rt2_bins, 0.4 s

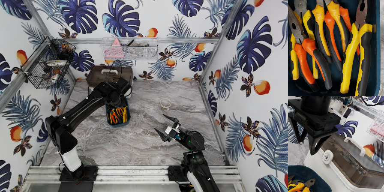R 195 -149 259, 57 81 15, 66 -56 50, 80. L 337 97 211, 39 10 -92, 23 -97 -1, 45. Camera -119 -64 882, 62 0 -79, 0 -100 0

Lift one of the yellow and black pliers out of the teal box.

0 128 128 128 128 128 128 38 132 149 107 74 133 109 131
